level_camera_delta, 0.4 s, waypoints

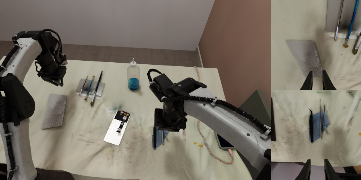R 111 580 256, -4 100 4, 100 5 -9, 24. L -354 593 482, 0 100 -1, 99 0 -12, 18. Camera 716, 0 80 60, 100 0 0

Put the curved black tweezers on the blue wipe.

R506513498494501495501 L500500500500500500501
